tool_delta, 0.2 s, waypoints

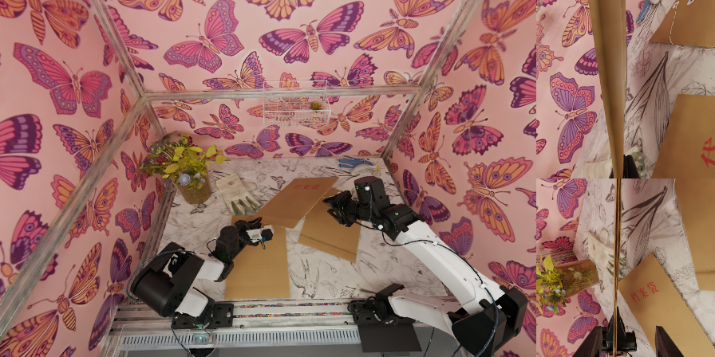R 200 653 415, -50 66 56, 44 75 -49, 40. L -46 767 426, 56 20 80, 37 80 -47, 3. Camera 891, -1 77 64, 100 2 0

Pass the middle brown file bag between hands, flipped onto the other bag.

R499478489510502499501 L512486497505506502497
